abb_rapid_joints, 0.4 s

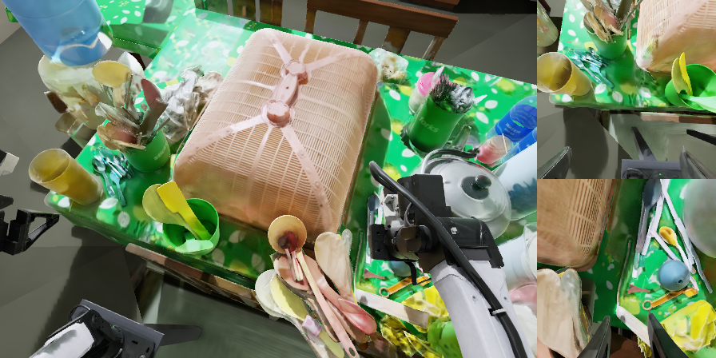R joints 18 106 97 -67 2 0, 382 -191 166, 24 4 -97, 31 -95 3, 31. L joints 54 66 90 -93 27 49, 178 423 314, 56 -1 -83, 0 -100 1, 92. Camera 153 -18 768, 43 16 -89, 34 -94 0
T_ROB_R: MoveAbsJ [18.2,105.9,96.6,-67.4,2.5,0.0], vmax, fine, tool0;
T_ROB_R: g_MoveTo 30.7;
T_ROB_L: MoveAbsJ [53.5,66.4,90.4,-92.7,27.5,48.7], vmax, fine, tool0;
T_ROB_L: g_MoveTo 91.6;

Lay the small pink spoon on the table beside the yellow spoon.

T_ROB_R: MoveAbsJ [27.5,104.1,98.5,-71.8,3.1,2.1], vmax, fine, tool0;
T_ROB_R: g_MoveTo 31.5;
T_ROB_L: g_MoveTo 91.8;
